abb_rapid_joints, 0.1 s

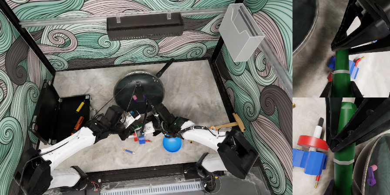R joints 43 79 39 -7 -14 -68, 238 -32 110, 34 63 -70, 78 23 59, 20. L joints -44 78 47 -23 17 9, 214 28 125, 20 -61 -77, -87 -47 14, 24. Camera -116 -31 968, 52 -2 -86, -9 -100 -3
T_ROB_R: MoveAbsJ [42.8,78.9,39.4,-6.7,-14.1,-67.8], vmax, fine, tool0;
T_ROB_R: g_MoveTo 19.6;
T_ROB_L: MoveAbsJ [-44.0,78.0,47.2,-22.5,17.3,9.2], vmax, fine, tool0;
T_ROB_L: g_MoveTo 23.7;

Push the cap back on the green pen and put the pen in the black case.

T_ROB_R: MoveAbsJ [43.6,78.9,39.9,-4.6,-17.5,-68.0], vmax, fine, tool0;
T_ROB_R: g_MoveTo 0.0;
T_ROB_L: MoveAbsJ [-44.2,78.3,47.9,-20.2,17.5,9.4], vmax, fine, tool0;
T_ROB_L: g_MoveTo 0.0;
